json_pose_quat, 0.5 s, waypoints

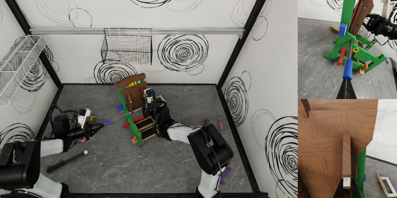R 455 -40 193, 87 47 -17, 47 -88 -1, 8. L 331 183 132, 46 -86 -21, -71 -50 50, 3. Camera -125 -53 897, 64 -1 -77, -1 -100 1
{"right": {"position": [0.455, -0.040, 0.193], "rotation": [0.160, -0.742, -0.184, -0.625], "gripper": 0.008}, "left": {"position": [0.331, 0.183, 0.132], "rotation": [0.453, 0.750, -0.209, 0.435], "gripper": 0.003}}

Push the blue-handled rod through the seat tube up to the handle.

{"right": {"gripper": 0.000}, "left": {"position": [0.336, 0.178, 0.131], "rotation": [0.455, 0.749, -0.209, 0.434], "gripper": 0.004}}
